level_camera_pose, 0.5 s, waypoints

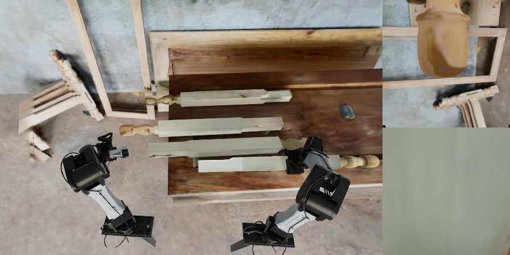R 490 939 434, -3 93 36, 3 36 -93, 66. L -388 929 540, 12 34 93, 1 94 -35, 94. Camera 999, 2 83 56, 100 -2 0
R622735358497593536503536407066 L403732385512534593501594465094

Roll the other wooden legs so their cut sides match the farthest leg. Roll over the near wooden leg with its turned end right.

R623732358495574567505567426025
